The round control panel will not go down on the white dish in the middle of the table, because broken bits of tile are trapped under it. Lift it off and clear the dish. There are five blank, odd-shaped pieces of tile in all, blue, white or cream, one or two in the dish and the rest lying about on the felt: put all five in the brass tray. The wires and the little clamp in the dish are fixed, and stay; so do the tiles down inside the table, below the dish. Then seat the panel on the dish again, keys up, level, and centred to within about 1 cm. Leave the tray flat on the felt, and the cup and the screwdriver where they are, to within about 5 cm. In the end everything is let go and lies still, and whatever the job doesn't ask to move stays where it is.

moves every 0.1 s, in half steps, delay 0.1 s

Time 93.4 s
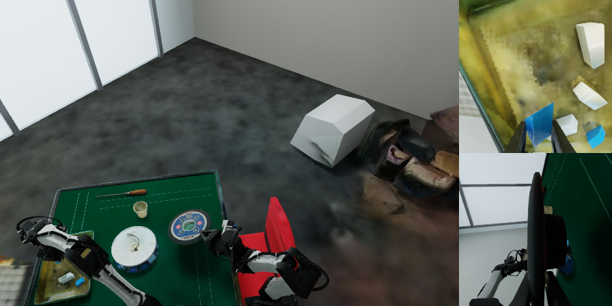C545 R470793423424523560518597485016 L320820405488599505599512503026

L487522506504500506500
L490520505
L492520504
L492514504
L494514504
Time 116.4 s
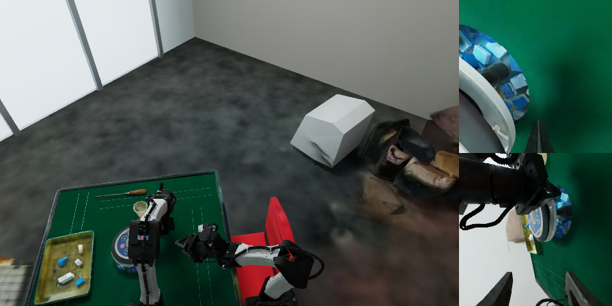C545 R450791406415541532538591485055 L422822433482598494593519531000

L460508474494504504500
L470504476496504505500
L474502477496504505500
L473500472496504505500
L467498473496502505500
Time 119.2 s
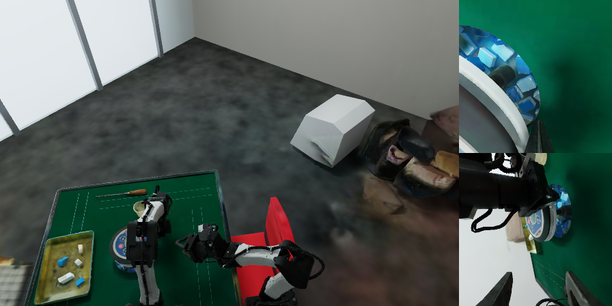C545 R450791406414541532538591485055 L422822433480598496594520528000

L542456507494494504500
L521438500496492505500
L509430497498494506500
L505426491498494508540
L507418492499496508540
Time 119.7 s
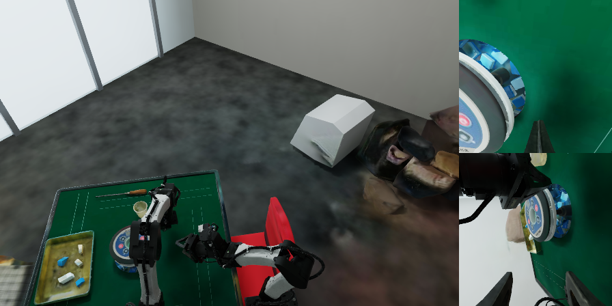C545 R450791406414541532538591485055 L426812438479598500593520530008

L509416492502498507540
L507418492502498507531
L506430487502498507522
L504436487502498507508
L507452485
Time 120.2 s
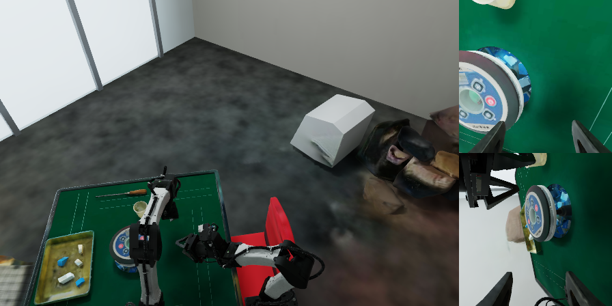C545 R450791406414541532538591485055 L427798441476597505593522531069

L507460485
L507470485
L507480485
L507486485
L508488488
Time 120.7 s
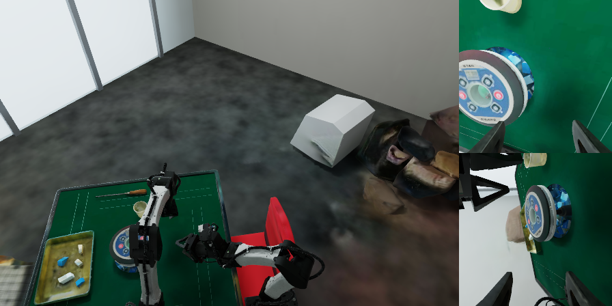C545 R450791406414541532538591485055 L426795440475597505592522531069

L507488490
L507488490
L507488490
L507488490
L507488490
L507488490
L507488492
L504490495
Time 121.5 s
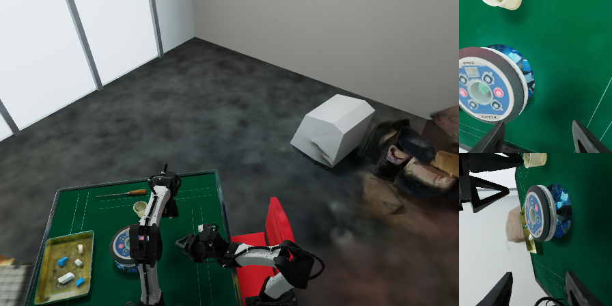C545 R450791406414541532538591485055 L427794439474597504592523531069

L501492498
L501494498
L500494500
L500496500
L500496500
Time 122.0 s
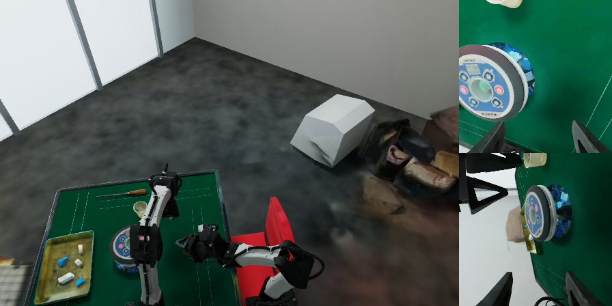C545 R450791406414541532538591485055 L427794439474597503592524531069

hold
hold
hold
L500496500
hold
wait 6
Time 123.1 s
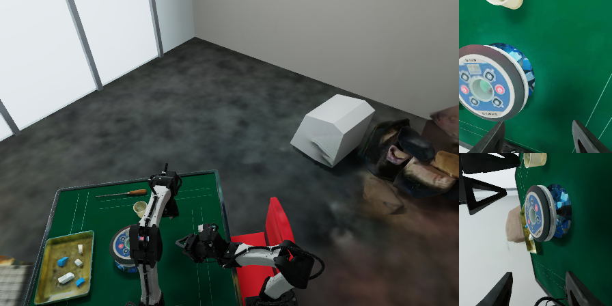C545 R450791406414541532538591485055 L427793439474596504592524532069

hold
hold
hold
hold
hold
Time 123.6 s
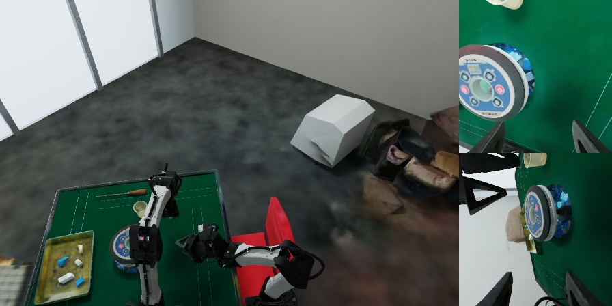C545 R450791406414541532538591485055 L427793439474596504592524532069

hold
hold
hold
hold
hold
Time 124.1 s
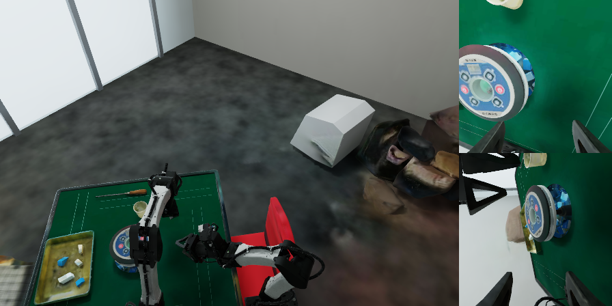C545 R450791406414541532538591485055 L427793439474596504592524532069

done
